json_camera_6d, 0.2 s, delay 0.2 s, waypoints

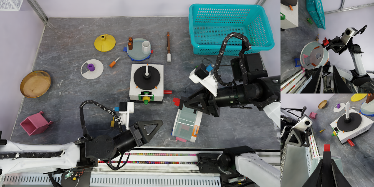R 161 29 536, -78 17 60, 40 -59 70, 18. L 55 99 519, 89 -42 21, 8 -30 -95, 26. Camera 693, -3 -38 -92
{"right": {"position": [0.161, 0.029, 0.536], "rotation": [-0.471, -0.791, -0.390, 0.403, -0.586, 0.703], "gripper": 0.018}, "left": {"position": [0.055, 0.099, 0.519], "rotation": [-0.458, -0.858, 0.233, 0.081, -0.301, -0.950], "gripper": 0.026}}

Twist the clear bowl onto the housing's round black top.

{"right": {"position": [0.137, 0.026, 0.519], "rotation": [-0.345, -0.799, -0.493, 0.260, -0.586, 0.767], "gripper": 0.000}, "left": {"position": [0.055, 0.095, 0.518], "rotation": [-0.466, -0.854, 0.232, 0.077, -0.300, -0.951], "gripper": 0.026}}
